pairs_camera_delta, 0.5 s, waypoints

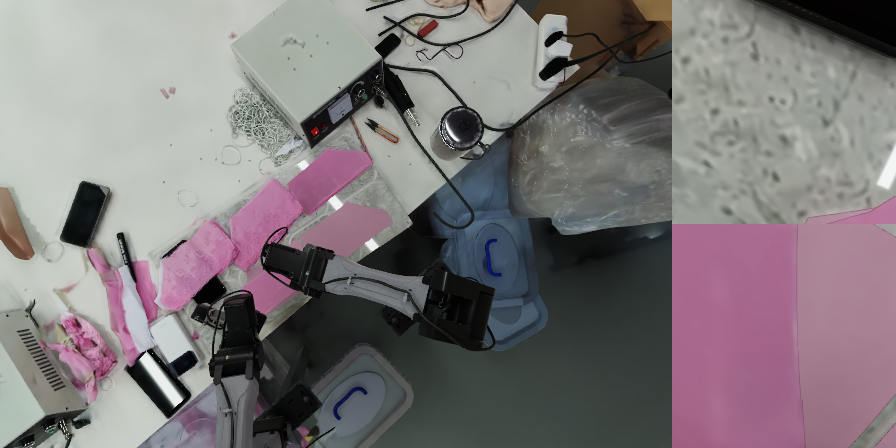R -66 111 884, -15 13 98, 38 -91 17, 9. L -228 233 875, -31 -4 95, 44 -89 11, 9. Camera 937, 0 -12 -99

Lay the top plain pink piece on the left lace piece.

R: position x=+4 y=-6 z=+6 rotation rx=+3.1 ry=+0.3 rz=+0.9 grip=-9 | L: position x=+3 y=-4 z=+0 rotation rx=+2.0 ry=+0.2 rz=-0.6 grip=-9
